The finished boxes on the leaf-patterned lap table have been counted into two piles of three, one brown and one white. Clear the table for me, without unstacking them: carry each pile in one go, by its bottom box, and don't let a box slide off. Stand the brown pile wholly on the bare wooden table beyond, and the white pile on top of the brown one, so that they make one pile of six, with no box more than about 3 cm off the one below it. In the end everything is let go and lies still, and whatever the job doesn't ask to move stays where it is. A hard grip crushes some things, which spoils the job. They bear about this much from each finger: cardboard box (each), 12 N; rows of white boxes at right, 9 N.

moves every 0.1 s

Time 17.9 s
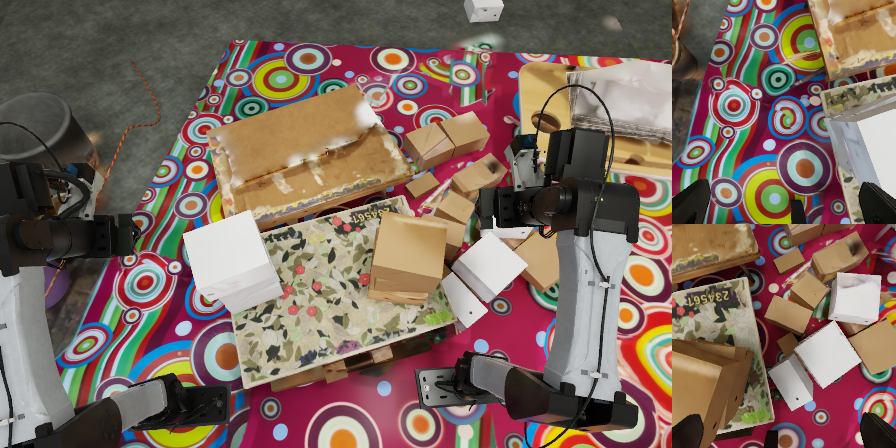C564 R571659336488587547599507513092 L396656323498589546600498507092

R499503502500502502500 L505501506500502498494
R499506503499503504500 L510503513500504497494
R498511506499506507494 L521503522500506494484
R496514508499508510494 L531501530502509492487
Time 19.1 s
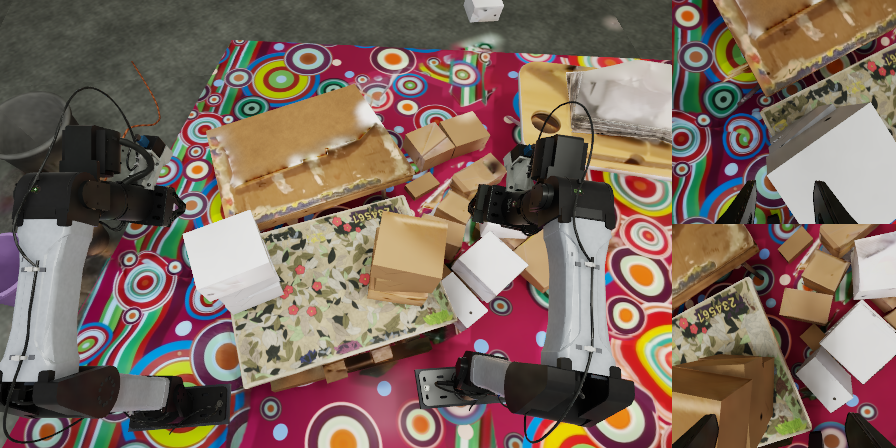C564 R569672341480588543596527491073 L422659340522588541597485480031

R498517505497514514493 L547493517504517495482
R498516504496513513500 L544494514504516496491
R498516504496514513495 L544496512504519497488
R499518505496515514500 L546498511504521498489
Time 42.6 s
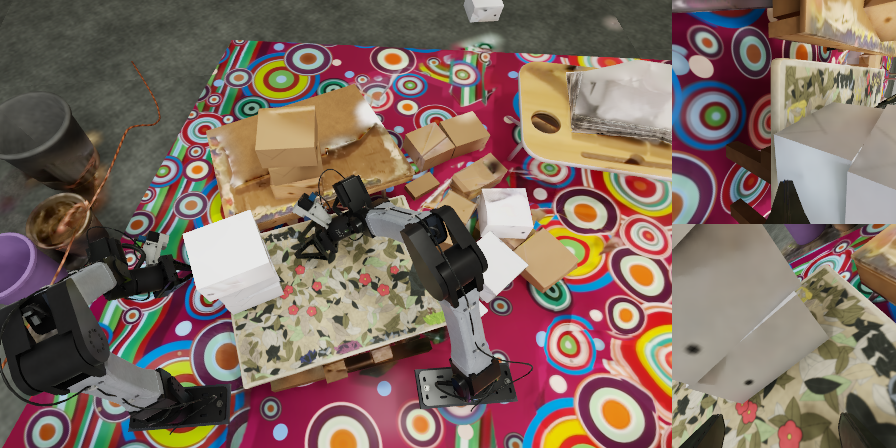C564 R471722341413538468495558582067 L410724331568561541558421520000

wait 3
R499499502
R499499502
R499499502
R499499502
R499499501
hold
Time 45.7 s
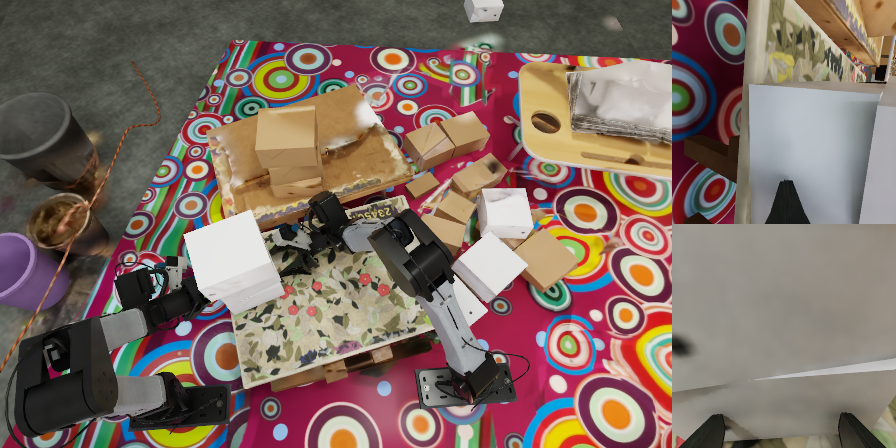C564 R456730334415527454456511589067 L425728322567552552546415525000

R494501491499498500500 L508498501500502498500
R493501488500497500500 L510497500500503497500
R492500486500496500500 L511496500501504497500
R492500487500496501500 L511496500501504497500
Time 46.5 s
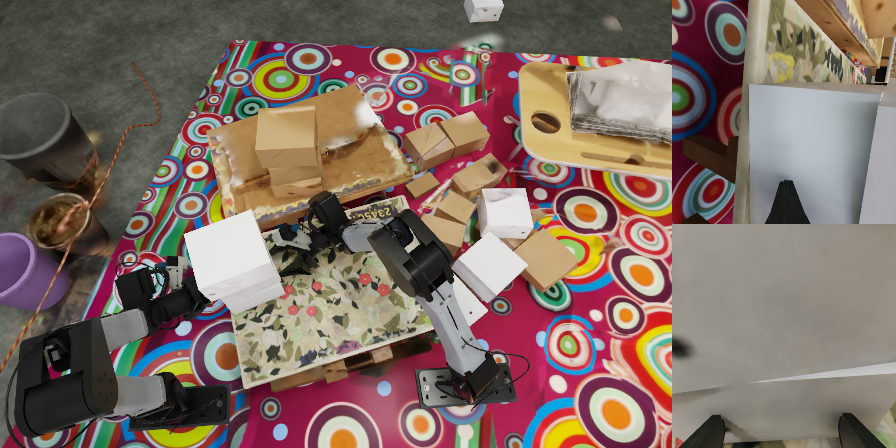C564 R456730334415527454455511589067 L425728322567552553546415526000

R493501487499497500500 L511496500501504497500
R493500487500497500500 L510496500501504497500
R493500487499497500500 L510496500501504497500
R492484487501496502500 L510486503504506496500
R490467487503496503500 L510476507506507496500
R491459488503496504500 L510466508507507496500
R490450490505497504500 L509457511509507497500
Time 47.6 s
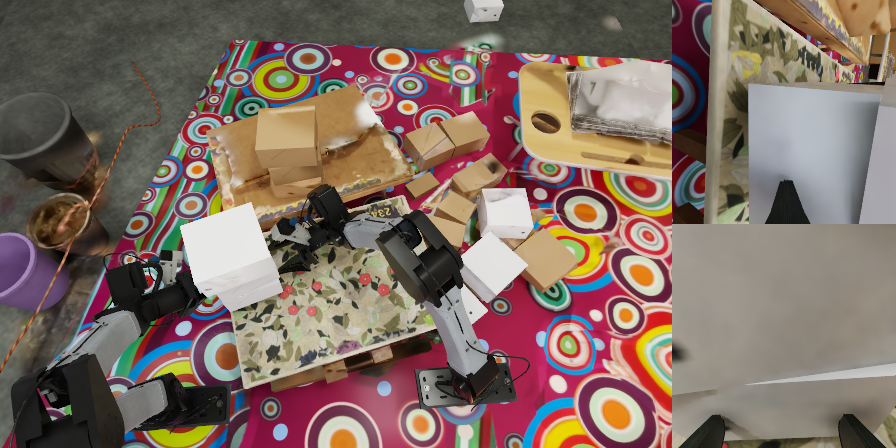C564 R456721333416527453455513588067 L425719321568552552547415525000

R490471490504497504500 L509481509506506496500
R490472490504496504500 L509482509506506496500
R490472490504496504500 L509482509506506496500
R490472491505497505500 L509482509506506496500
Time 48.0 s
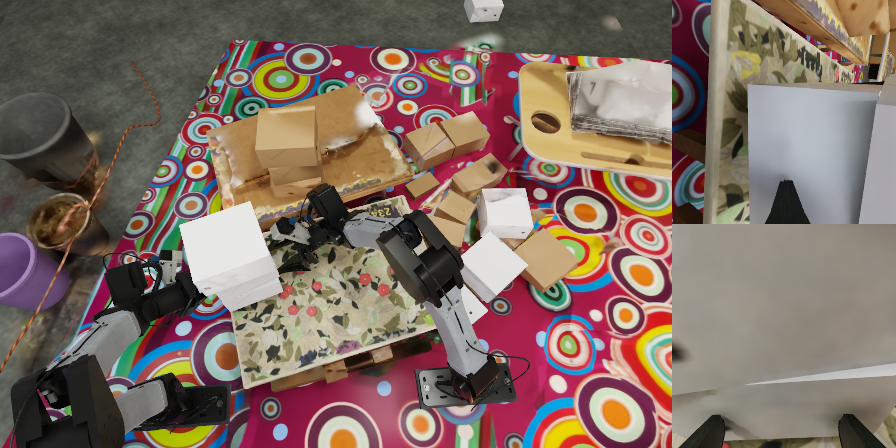C564 R456721333416527453455514588067 L425718321568552552547415525000

R490472490505497505500 L509482509506506496500
R490473490505497505500 L509482509506506496500
R491473490505496505500 L509482508506506496500
R491473490505496505500 L509482508506506496500
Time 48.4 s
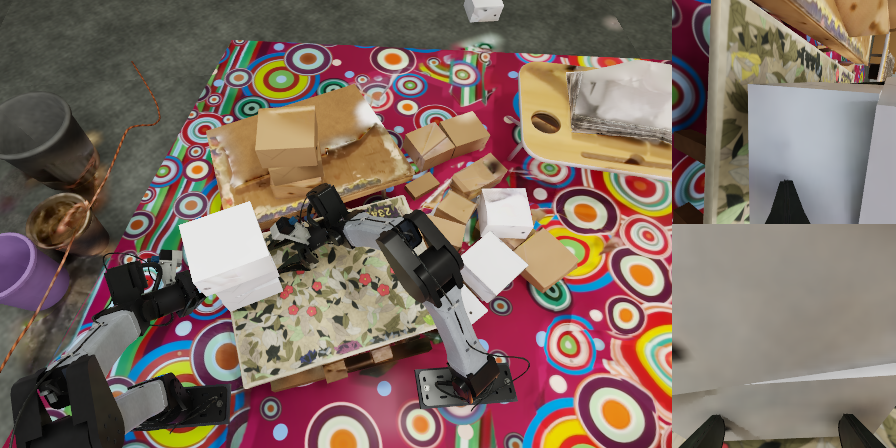C564 R456721333416527453455514588067 L425718322567553552547415525000

R491468493506497506500 L509477510505505495500
R491463496507498506500 L508472511505504494500
R493458497507499506500 L509468512505504494500
R495455498507499506500 L511467512505504495500
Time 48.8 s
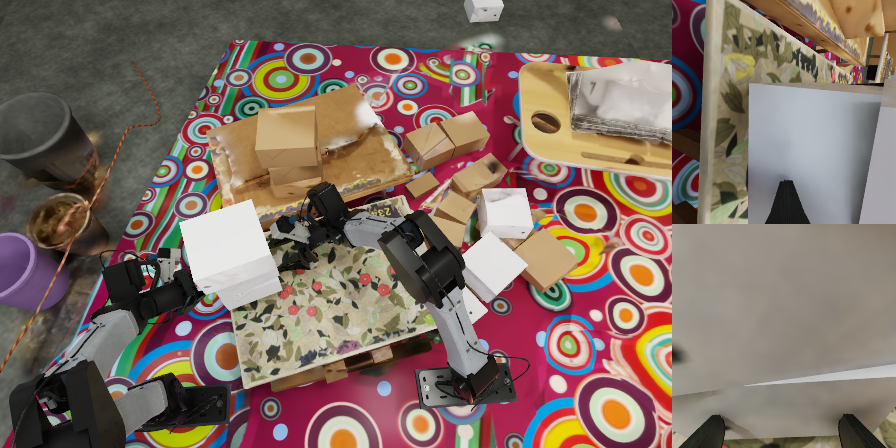C564 R456719333416527453455513588067 L425716322567553552546415526000

R505452499505500506500 L517459515505505495500
R514449499503501505500 L522453518505505495500
R521444502502502505500 L529445524506506494500
R526444502502502505500 L534442525506506493500
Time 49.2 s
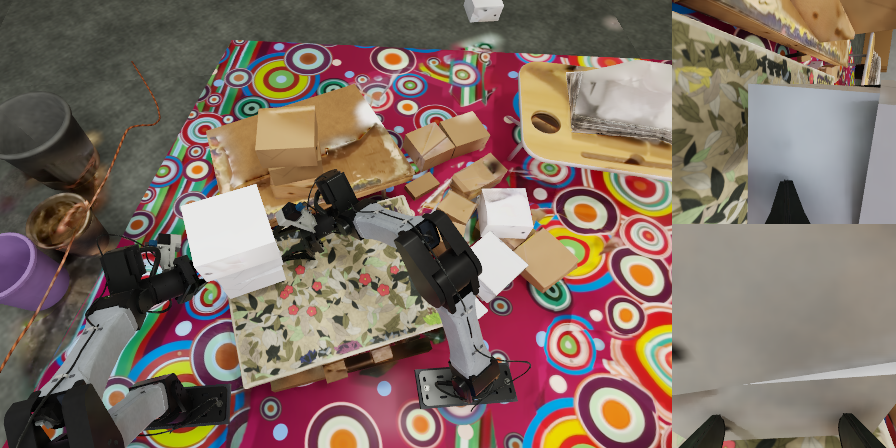C564 R461707337413526458459511591067 L429704327569550553546414521000

R526440506503502506500 L536444527504506493500
R524436510505503508500 L537446529503506492500
R523436512505504508500 L537446532503505492500
R523437513504504507500 L537449533503505492500
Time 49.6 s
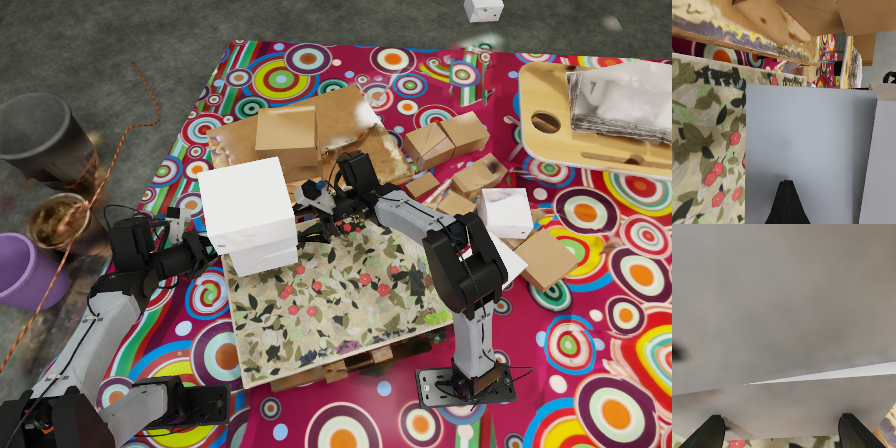C564 R470694344410523464465510593067 L438690336573545552543411516000

R522437513503504507500 L537451533502506492500
R521438514503504507500 L537452534502507492500
R520439515503505507500 L537454535502508492500
R519440515503505506500 L538455534503509491500
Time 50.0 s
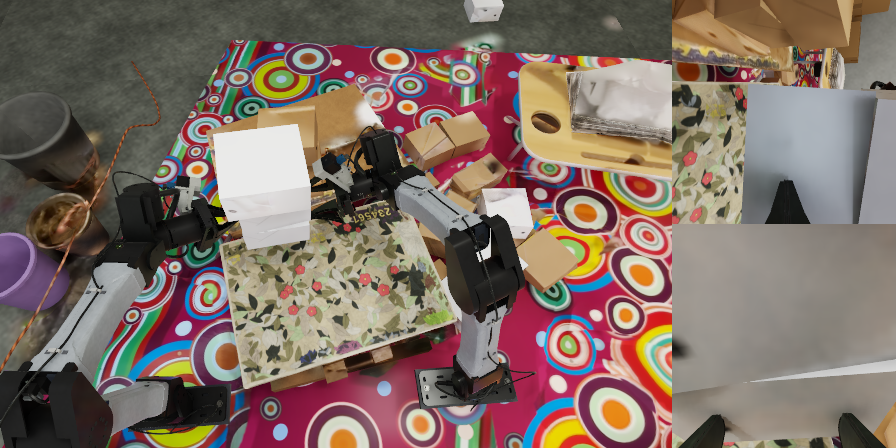C564 R478682353406520472473509596067 L445678347576540550539409513000

R515446517502505506500 L537459533503509491500
R512452518502505506500 L536461532502510491500
R507462511501503505500 L532469523502510492500
R504469512499503503500 L531472521502511492500
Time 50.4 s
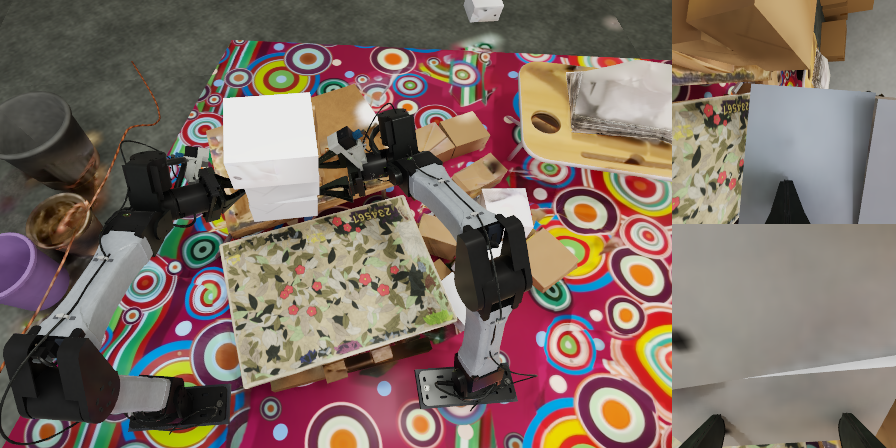C564 R483673361404516479480507598067 L450670357579536550535407510000

R502474513498503503500 L530476520502511493500
R501479515499504503500 L530476521502511493500
R498490508497502501500 L528482512502509494500
R496496507495502500500 L526484509502509495500
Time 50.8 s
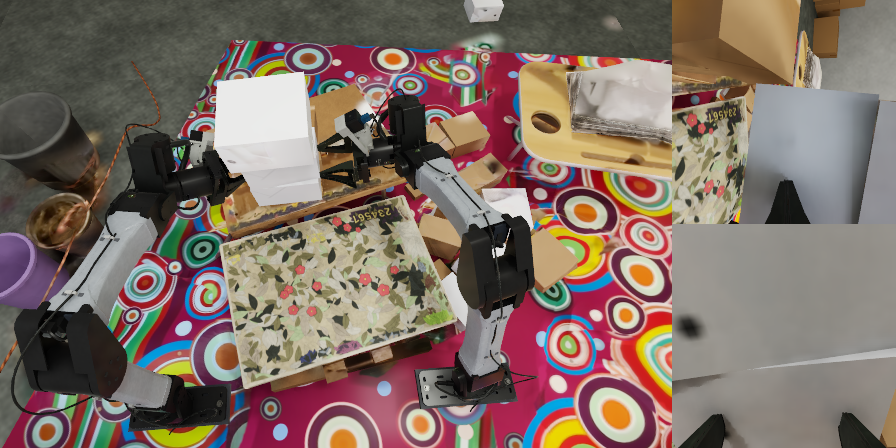C564 R485666367402513484484504599067 L452667365582532547532406509000

R495496508496502500500 L525483509502509495500
R496496509497503500500 L526482511503510495500
R495497508498503500500 L525483508503509495500
R494498506498502500500 L525485505503509495500
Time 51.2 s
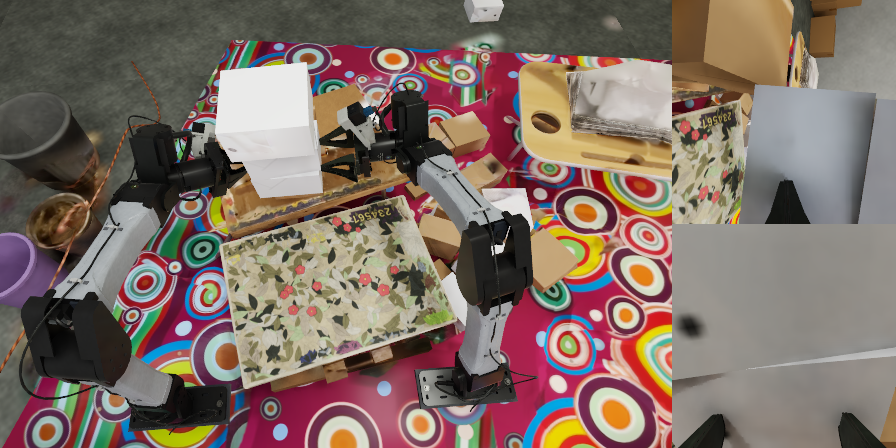C564 R486665370402512486487506599067 L453665369583531547530405509000

R493498505498502500500 L524485504503509495500
R493498506 L524485506503509495500
R493498506499503500500 L524484506503509496500
R493498505 L523485505503509496500
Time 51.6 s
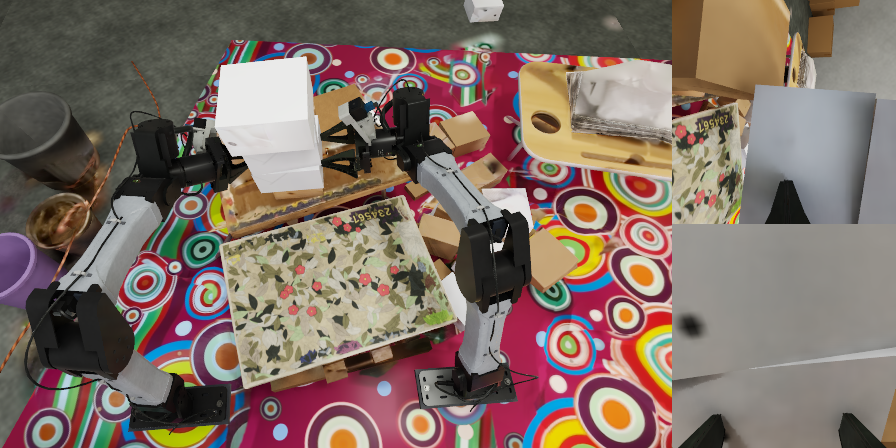C564 R486664372401511488489506599067 L453665372583530546529405508000

R493500502 L523486501503509496500
R492502500 L523488498503509496500
R491502500 L522488497503509496500
R491502500 L522488497503509496500
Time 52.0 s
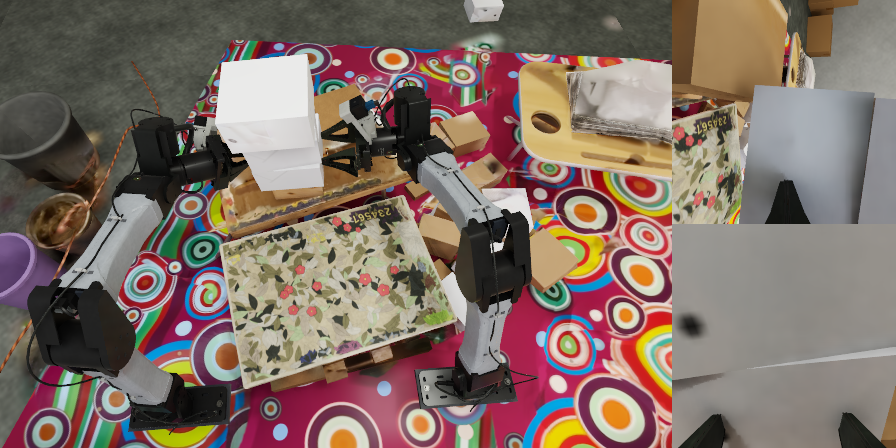C564 R486664373401511489489507599067 L454664373584530546529405508000

R492502499 L522488497503509497500
R492501499 L522487497503509497500
R492501499 L522487497503509496500
R492501499 L522487497503509496500
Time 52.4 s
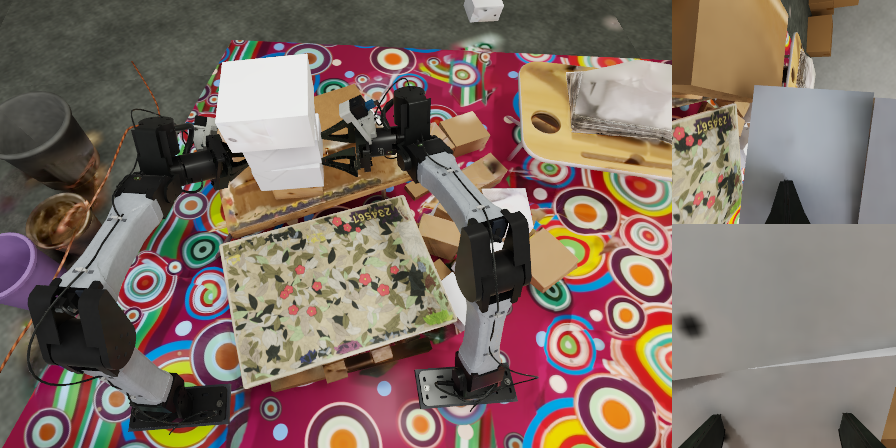C564 R486664373401511489490507599067 L454664373584530546529405509000

R492501499 L522487497503509497500
R491502502498501500500 L521486501505509496500
R490502505497501500500 L520484506506509496500
R490502511496502500500 L521485514506510495500
R490502516497504500500 L522485519505511494500
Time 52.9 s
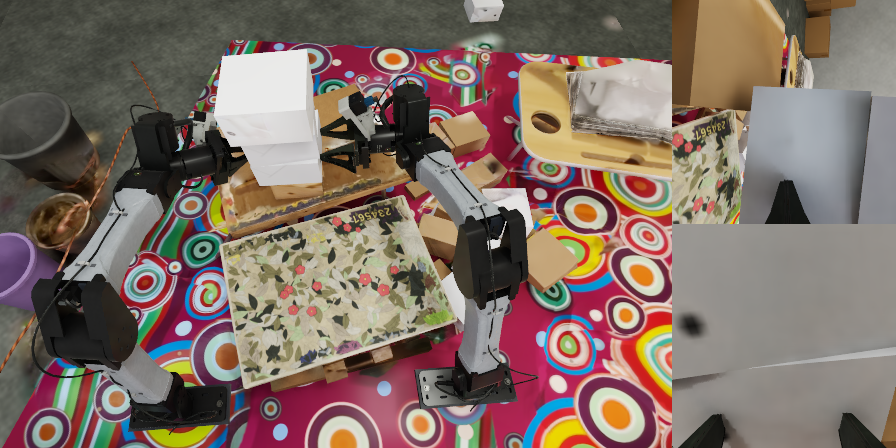C564 R486664376401510491491507599067 L453664377584528546528404507000

R489502524498506501500 L524487527505512492500
R488503529498507501500 L525489532505513490500
R484504532496507500500 L524491535505514489500
R480506532495507499500 L524494534503515488500
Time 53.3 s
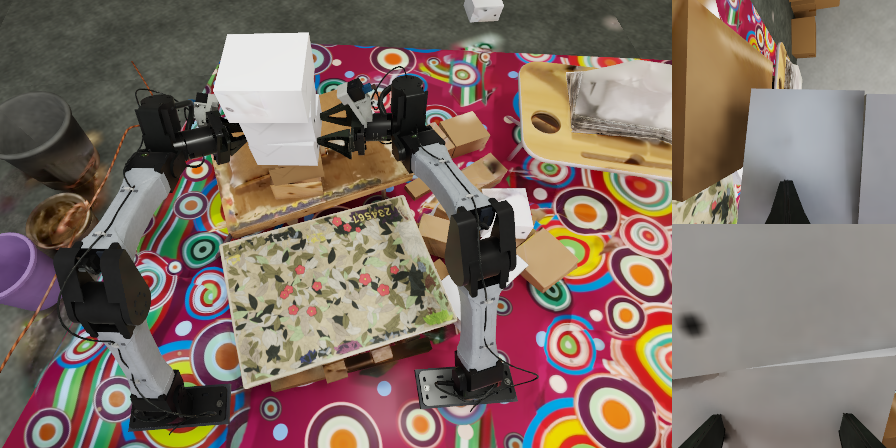C564 R485664386400509498499506600067 L452664389586521546523403502000

R481505522496505499500 L525493521502514490500
R478505517497504500500 L525494516502514491500
R475505516498503501500 L525492516503514492500
R474509514499503501500 L525496513503514493500
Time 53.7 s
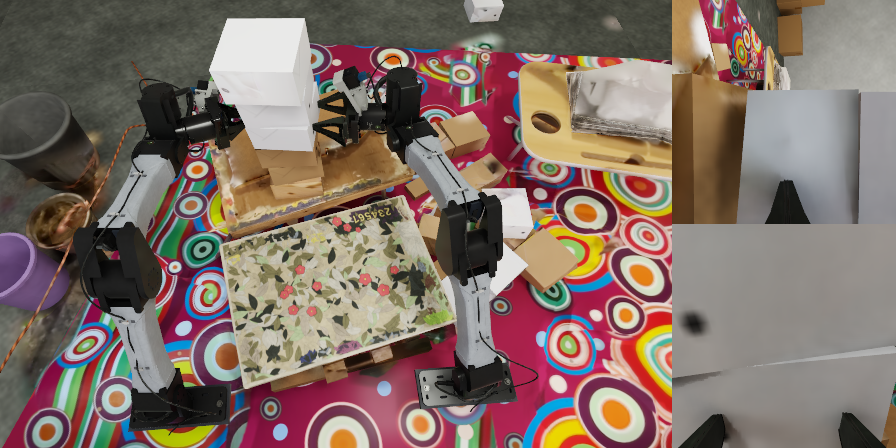C564 R482664397400508505506507600067 L450665402589513543515401499000

R474514509 L527503507502514495500
R477520501497500500500 L529509498500513496500
R480520496497500499500 L532509492500512497500
R482520493496499499500 L534509489500512497500
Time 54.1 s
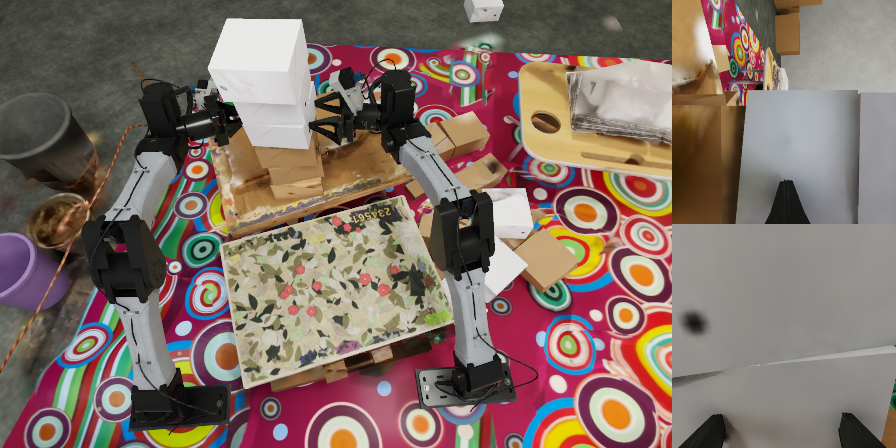C564 R480668400401508507507507599067 L448668405590512542513401499000

R483522491495499498500 L534511487499512497500
R483525491494499498500 L535516487497512497500
R483524491495499498500 L535516487496512498500
R483522491496499498500 L534515487497512498500
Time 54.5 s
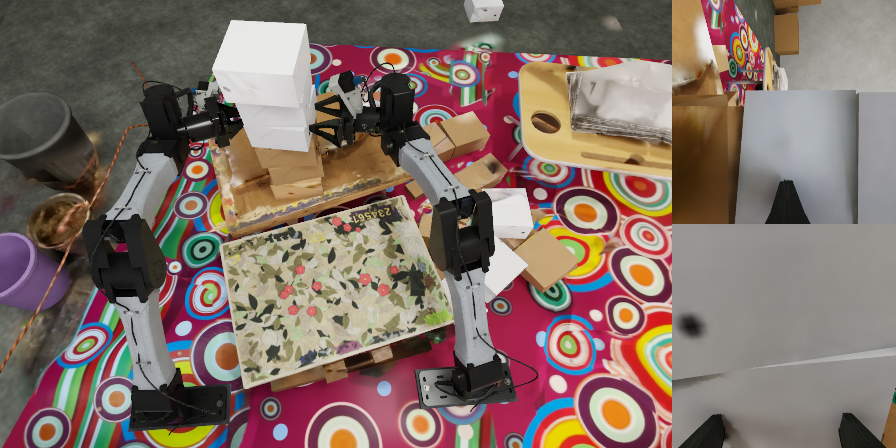C564 R480670400401508507507508599067 L448669405590511542513401499000

R483523491496498499500 L534516487498512498500
R483523491496498499500 L534518487498512498500
R483524491496498498500 L534519487498512498500
R483522491496499498500 L534517487498512498500
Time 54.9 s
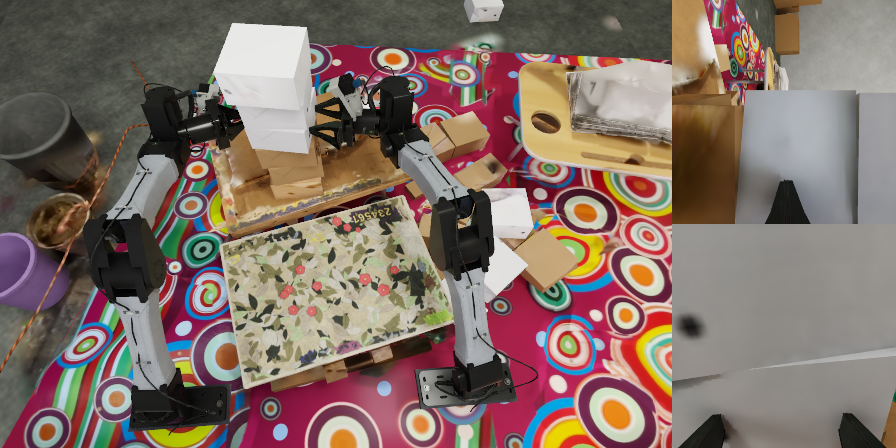C564 R480672400401508507507508599067 L448671405590511542513401499000

R484521491496499498500 L535516487498512498500
R484520491496499498500 L535514487498512498500
R483518491496498498500 L535513487499512498500
R483518491496498498500 L535512487499512498500
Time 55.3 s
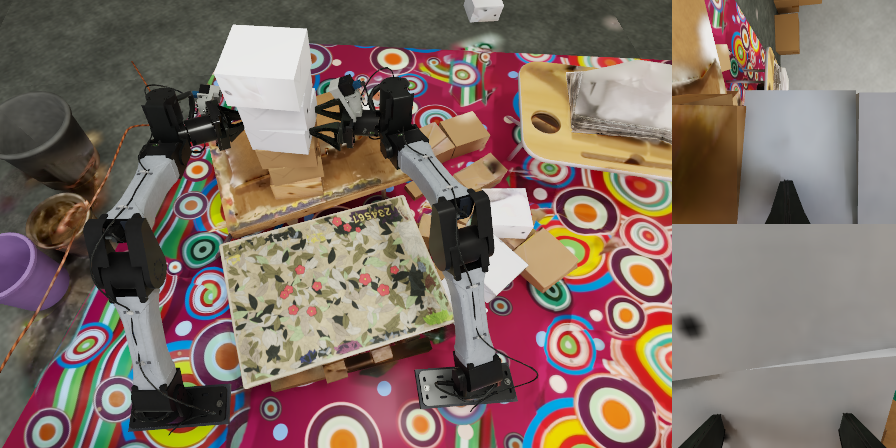C564 R480672400401508507507508599067 L448672405590511542513401499000

R483517491496498498500 L535512487498512498500
R484518491496499498500 L535512487498512498500
R484517491496499499500 L535512487498512498500
R489519495496500498500 L526515493497509498500
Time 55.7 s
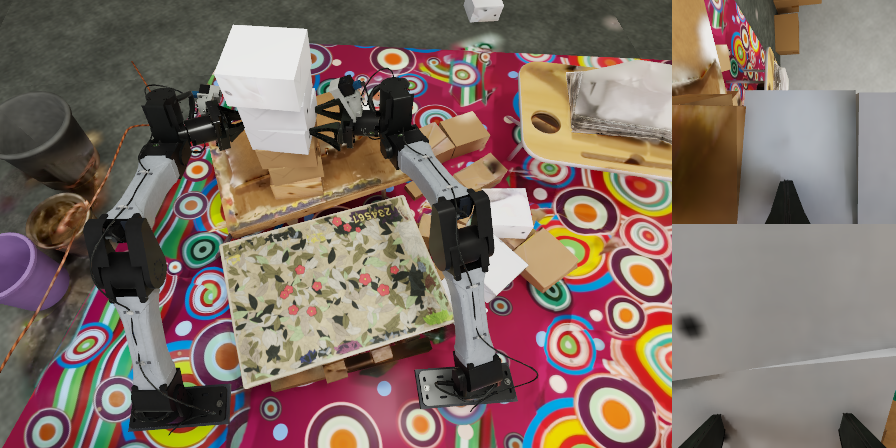C564 R480672400401508507507508599067 L448672405590511542513401499000

R495519499495501498500 L517517498497505499500
R503506498498502499500 L509513502499503500500
R511494498500502500500 L501507506501501500500
R513491498501502500500 L499506507501500500500
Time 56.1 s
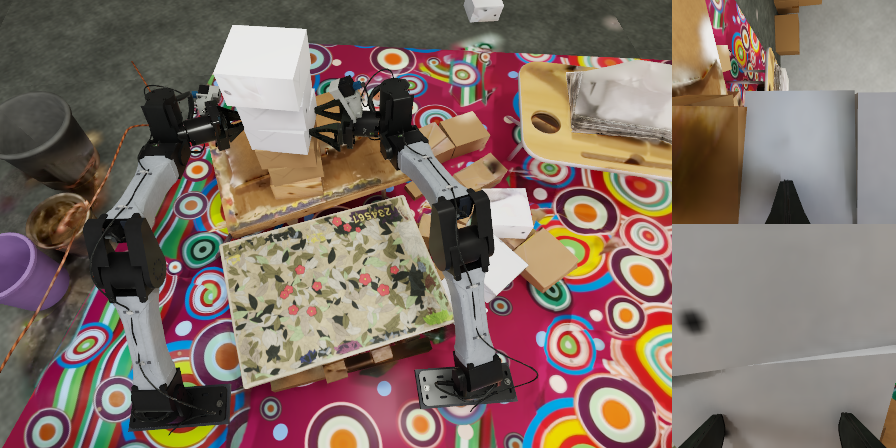C564 R480673399401508507507508599067 L447672405590511542513401499000

R518489497 L496504507502501501500
R522487496503502500500 L493502507
R525483490503501500508 L489494501503501501523
R531476488504501500508 L484488495504501501523
